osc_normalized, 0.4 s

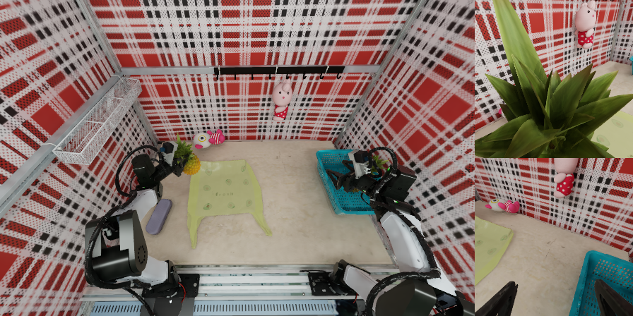R 346 -327 258, 86 42 -28, 45 -89 8, 81. L 440 279 238, 80 -60 -9, -60 -79 -9, 28. Camera -53 57 795, 64 0 -77, -1 -100 -1

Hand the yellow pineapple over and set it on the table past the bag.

[0.000, -0.180, -0.042, 0.019, 0.033, -0.228, -0.73, 0.058, 0.281, -0.067, 0.001, -0.010, 0.205, 0.99]
